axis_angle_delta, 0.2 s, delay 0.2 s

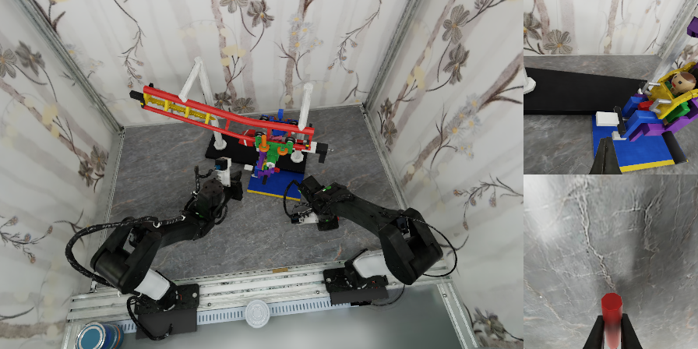R 198 -249 43, 12 -23 -97, 99 0 12, 14. L 356 43 147, 81 -51 -29, -46 -86 24, 0. Camera -129 -4 961, 50 -3 -86, -10 -99 -2

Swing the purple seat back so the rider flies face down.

right position: 0.3 0.1 1.0; rotation: 0.31 -0.95 0.01 0.7; gripper: 0.1
left position: 0.0 0.0 0.0; rotation: 0.32 0.94 -0.14 0.1
